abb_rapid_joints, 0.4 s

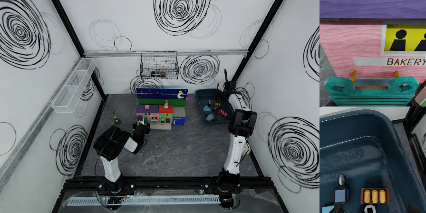R joints -15 137 120 -33 0 -1, 600 -451 114, 62 -16 -77, -24 -97 1, 68. L joints -27 106 27 59 -26 -9, 397 178 75, 95 -1 -31, -1 -100 0, 69. Camera -128 55 890, 64 0 -77, -1 -100 0
T_ROB_R: MoveAbsJ [-14.6,136.7,119.7,-33.2,0.0,-0.5], vmax, fine, tool0;
T_ROB_R: g_MoveTo 67.8;
T_ROB_L: MoveAbsJ [-27.2,106.3,26.8,59.4,-25.7,-8.6], vmax, fine, tool0;
T_ROB_L: g_MoveTo 69.1;

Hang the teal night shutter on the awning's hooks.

T_ROB_R: g_MoveTo 68.2;
T_ROB_L: MoveAbsJ [-26.9,108.4,27.3,59.1,-24.1,-8.5], vmax, fine, tool0;
T_ROB_L: g_MoveTo 28.6;
